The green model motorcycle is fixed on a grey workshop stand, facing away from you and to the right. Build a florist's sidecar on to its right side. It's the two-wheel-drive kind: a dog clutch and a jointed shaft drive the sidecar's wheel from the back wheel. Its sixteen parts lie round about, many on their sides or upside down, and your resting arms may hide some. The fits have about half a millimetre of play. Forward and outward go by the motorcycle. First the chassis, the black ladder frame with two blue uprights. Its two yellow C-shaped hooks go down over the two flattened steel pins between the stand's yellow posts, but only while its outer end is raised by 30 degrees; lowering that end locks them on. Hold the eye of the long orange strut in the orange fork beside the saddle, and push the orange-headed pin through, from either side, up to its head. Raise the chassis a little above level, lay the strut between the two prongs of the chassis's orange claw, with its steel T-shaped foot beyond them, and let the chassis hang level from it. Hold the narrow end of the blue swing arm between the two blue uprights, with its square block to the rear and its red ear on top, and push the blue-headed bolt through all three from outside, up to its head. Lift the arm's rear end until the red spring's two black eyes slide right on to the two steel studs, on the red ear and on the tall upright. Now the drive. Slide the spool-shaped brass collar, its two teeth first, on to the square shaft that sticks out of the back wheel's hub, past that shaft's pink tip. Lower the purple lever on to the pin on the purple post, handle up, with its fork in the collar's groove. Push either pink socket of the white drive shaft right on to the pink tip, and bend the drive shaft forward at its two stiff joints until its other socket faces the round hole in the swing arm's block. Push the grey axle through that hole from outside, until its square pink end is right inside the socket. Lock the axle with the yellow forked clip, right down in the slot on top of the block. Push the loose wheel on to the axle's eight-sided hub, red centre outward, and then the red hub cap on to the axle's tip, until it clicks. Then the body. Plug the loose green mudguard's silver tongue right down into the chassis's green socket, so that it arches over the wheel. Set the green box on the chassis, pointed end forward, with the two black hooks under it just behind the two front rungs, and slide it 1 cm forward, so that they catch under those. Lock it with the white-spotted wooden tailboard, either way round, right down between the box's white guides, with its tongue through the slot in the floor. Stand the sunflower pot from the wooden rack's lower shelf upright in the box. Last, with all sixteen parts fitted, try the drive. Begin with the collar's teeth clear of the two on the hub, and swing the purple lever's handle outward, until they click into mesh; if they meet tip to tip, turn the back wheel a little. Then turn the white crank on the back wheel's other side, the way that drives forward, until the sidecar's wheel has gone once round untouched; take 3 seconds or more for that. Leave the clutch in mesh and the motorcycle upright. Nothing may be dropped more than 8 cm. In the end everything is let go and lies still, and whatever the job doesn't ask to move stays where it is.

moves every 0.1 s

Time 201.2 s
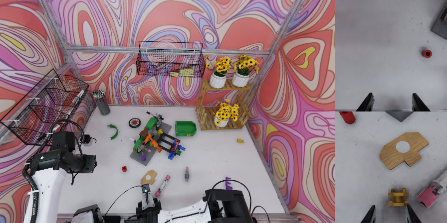C546 R479702297479570569597503526035 L417665322500592538600500499046

R504512509500499497500
R505512509500499497500
R507514510499499496500
R507514509499500496500
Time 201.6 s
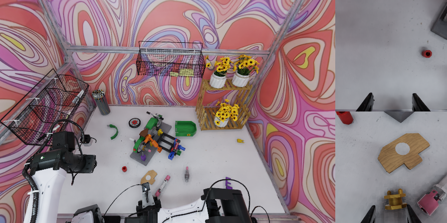C546 R479703299480569569597502526035 L417665322500592538600500499046

R506512507499499497500
R505510503499499497500
R505508503
R505507503
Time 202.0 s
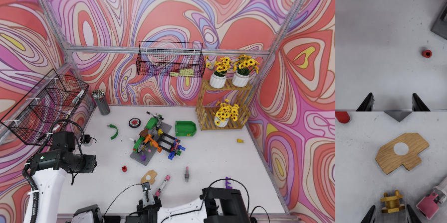C546 R480704299480569569597501526035 L417665322500592538600500499046

R505507503
R505507502
R503505501
R501503499
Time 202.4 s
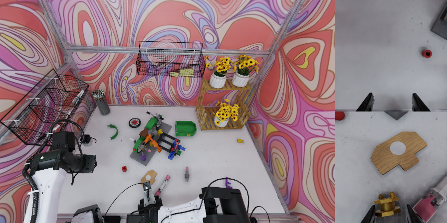C546 R481706300482570569596499526035 L417665322500592538600500499046

R500502499
hold
R500501499499500500464
R500500500500500500464
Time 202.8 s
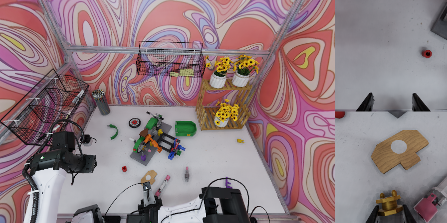C546 R481706300481571568596500527027 L417665322500592538600500499046

R500500500500500500474
R500500500500500500473
R500500500500500500473
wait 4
R500500500500500500514
R500500500500500500511
R500500500500500500510
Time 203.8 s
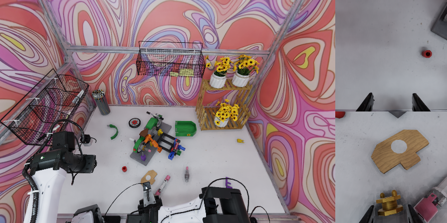C546 R481706300481571568596500527038 L417665322500592538600500499046

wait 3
R502495496
R503491492
R503491492
R501491494
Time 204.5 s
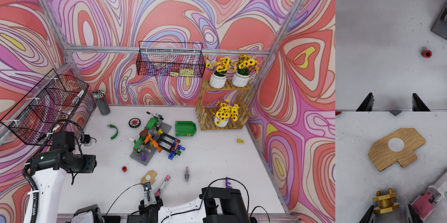C546 R482706299483571568596497527038 L417665322500592538600500499046

R498490495
R497490496500501503500
R497490496500501503500
R496490496500500504500
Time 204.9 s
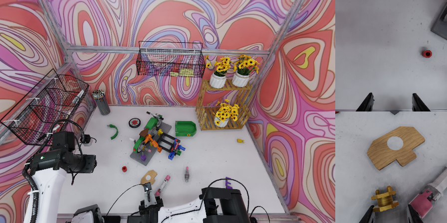C546 R483706299483571568596497526038 L417665322500592538600500499046

R495490496500500504500
R495490498500500504500
R496491499500500503500
R497493500
